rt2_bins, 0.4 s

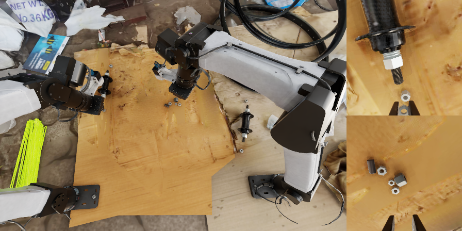R 336 -41 74, 5 5 -100, 83 -56 1, 21. L 314 281 36, 23 -4 -97, -25 -97 -2, 12. Camera 76 7 547, 35 -2 -94, -5 -100 1

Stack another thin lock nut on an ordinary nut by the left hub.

0 128 130 119 127 129 127 197 128 128 126 128 128 128 255
